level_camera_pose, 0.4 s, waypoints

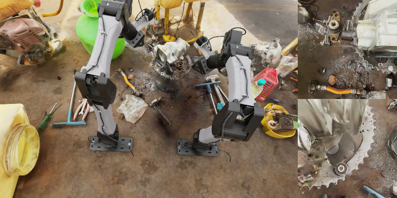R 242 628 524, -39 78 50, 80 1 60, 44. L -26 550 578, 40 85 34, 64 0 -77, 19. Camera 855, 2 88 47, 100 -2 0
R561657381461578550580501560044 L494637394540585534564500423019

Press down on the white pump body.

R557659383457576550577502563042 L504638397548583529553499415006
